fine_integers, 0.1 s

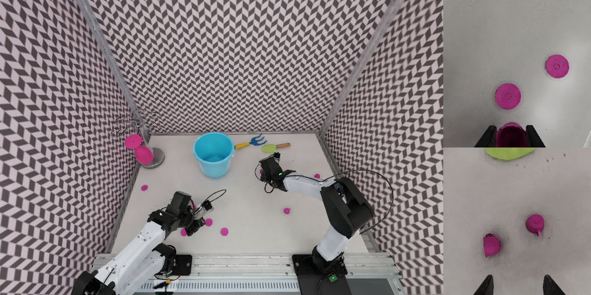R 397 -171 69, 64 -15 -75, -26 -96 -4, 44. L 155 169 73, 22 -50 -84, -87 -49 6, 26. Camera -102 65 887, 64 2 -77, 0 -100 -2
39679,-17088,6946,28579,-4029,10861,4351,15491,16937,7306,23631,-13512,6544,2559

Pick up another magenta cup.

41270,-18742,6506,28522,-4856,9726,4462,15493,17800,6521,24013,-13808,6874,1894
